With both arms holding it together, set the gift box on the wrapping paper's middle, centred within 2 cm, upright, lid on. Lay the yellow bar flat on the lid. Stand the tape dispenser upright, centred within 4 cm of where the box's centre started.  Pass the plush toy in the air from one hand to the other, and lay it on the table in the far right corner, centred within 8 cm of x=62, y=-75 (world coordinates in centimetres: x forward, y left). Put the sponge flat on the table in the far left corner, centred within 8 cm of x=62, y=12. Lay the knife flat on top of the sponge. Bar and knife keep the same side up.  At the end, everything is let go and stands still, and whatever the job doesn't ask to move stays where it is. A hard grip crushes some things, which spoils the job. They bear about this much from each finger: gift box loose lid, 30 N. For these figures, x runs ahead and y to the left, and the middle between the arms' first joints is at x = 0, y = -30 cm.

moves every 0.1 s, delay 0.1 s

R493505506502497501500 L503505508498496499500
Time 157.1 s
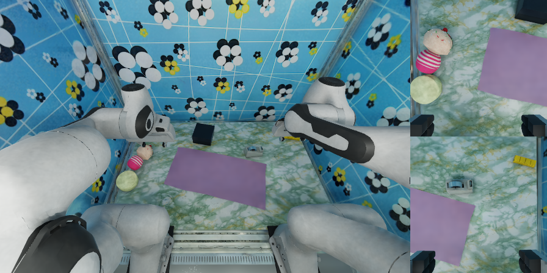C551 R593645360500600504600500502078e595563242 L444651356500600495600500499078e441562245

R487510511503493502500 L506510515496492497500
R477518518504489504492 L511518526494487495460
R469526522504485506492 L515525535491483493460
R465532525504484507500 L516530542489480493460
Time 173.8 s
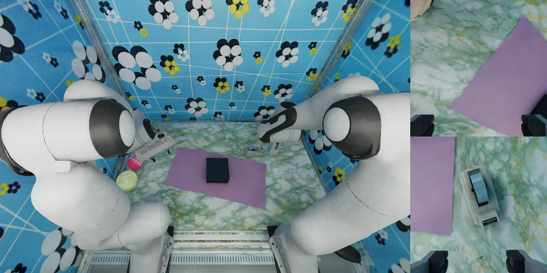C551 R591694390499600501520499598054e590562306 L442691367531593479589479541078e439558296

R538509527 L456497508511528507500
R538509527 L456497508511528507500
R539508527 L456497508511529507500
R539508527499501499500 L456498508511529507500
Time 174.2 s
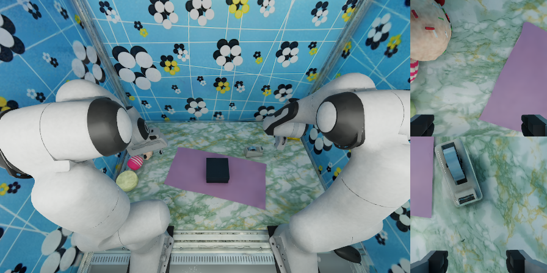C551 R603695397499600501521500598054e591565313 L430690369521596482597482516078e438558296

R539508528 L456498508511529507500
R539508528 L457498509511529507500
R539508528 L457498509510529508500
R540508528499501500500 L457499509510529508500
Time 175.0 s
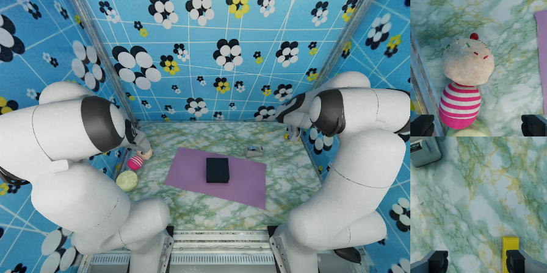C551 R627698413499600501523500597054e597573326 L407688374504600497594495465078e435558295

R523506520 L485505503503513504500
R519505518499501499500 L492506502501509503500
R518504517 L495506502500507503500
R517503515 L495506501500506503500
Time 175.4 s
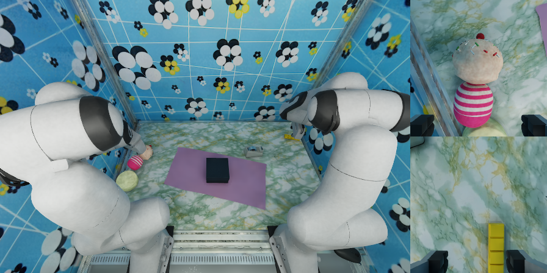C551 R634699418500600500523500597054e599577331 L403688375503600500590498457078e434558295

R515502513 L495506501500505503500
R513502511 L495506501500505503500
R511501509 L496506501500505502500
R509501508 L496506501500505502500
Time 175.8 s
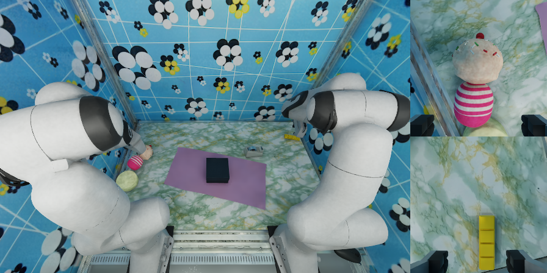C551 R639700421500600500524500597054e601580333 L403688375502600500590498457078e434558295

R509501508 L496506501500505502500
R509501508 L496506501500505502500
R508500507 L496506501500505502500
R505500506 L496506501500505502500
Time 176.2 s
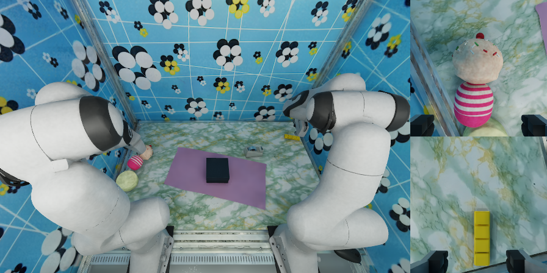C551 R641700423500600500524500597054e602581334 L403688375502600500590498456078e434558295

R503500504 L496506501501504502500
R501500503 L496504501501503502500
R501500503 L497502501
R500499502 L499501500
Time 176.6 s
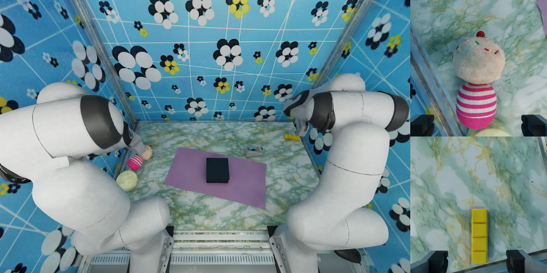C551 R642700423500600500524500597054e602582335 L402689375501600500589499454078e433559296

R500499502
R500499502
R500499502
R500499502
R501499502
hold
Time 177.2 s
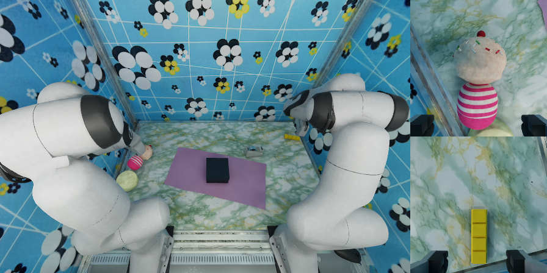C551 R642700423500600500523500597054e602582335 L402689375500600500588500453078e433559297

hold
hold
hold
hold
hold
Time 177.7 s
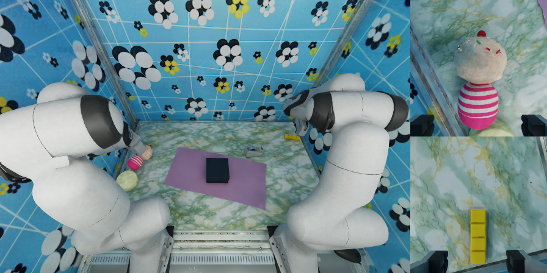C551 R642700424500600500523500597054e602582335 L401689375500600500588500453078e433559297

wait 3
R501508500
R502516500
R503528500
R505534501
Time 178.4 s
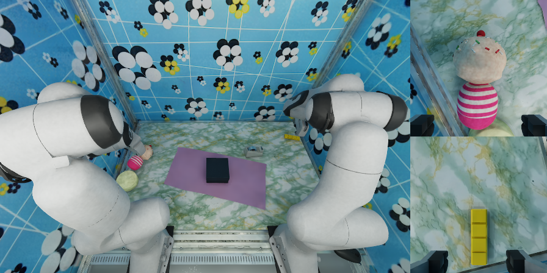C551 R642702423500600499524501597054e602583336 L402689375500600500588500453078e433559297

R504529502
R503527503
R501523504
R500520505
